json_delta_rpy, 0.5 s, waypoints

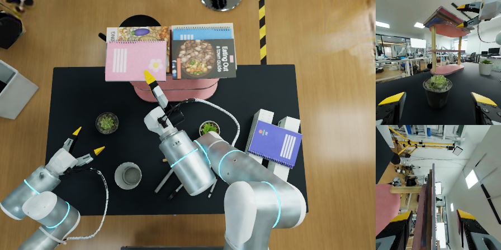R 953 71 389, 83 56 0, 0 0 100, 89. L 790 351 94, 77 -59 -24, -61 -79 0, 121. Camera 645 -67 1207, 18 0 -98, 2 -100 0

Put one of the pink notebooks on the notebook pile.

{"right": {"position": {"x": 1.0, "y": 0.3, "z": -0.1}, "rotation": {"roll": 0.1, "pitch": -0.2, "yaw": -0.1}, "grip": 0.35}, "left": {"position": {"x": -0.2, "y": 0.7, "z": 0.0}, "rotation": {"roll": -0.1, "pitch": 0.1, "yaw": 0.0}, "grip": 0.87}}
